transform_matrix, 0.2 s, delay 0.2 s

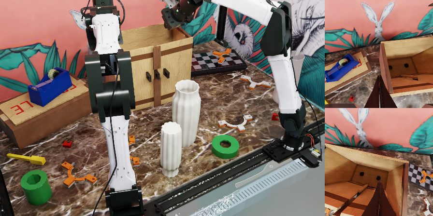R 476 -104 288, 70 8 -71, 12 -99 1, 0. L 474 137 283, 72 -19 -66, -23 -97 2, 0. Camera -474 480 797, 67 -40 -62, -51 -86 0
right matrix: 0.708 0.120 0.696 0.476 0.090 -0.993 0.080 -0.104 0.701 0.006 -0.714 0.288; gripper: 0.000
left matrix: 0.650 -0.234 0.723 0.474 -0.141 -0.972 -0.188 0.137 0.747 0.020 -0.664 0.283; gripper: 0.000

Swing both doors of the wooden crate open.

left matrix: 0.567 -0.433 0.701 0.487 -0.277 -0.901 -0.333 0.075 0.776 -0.006 -0.631 0.297
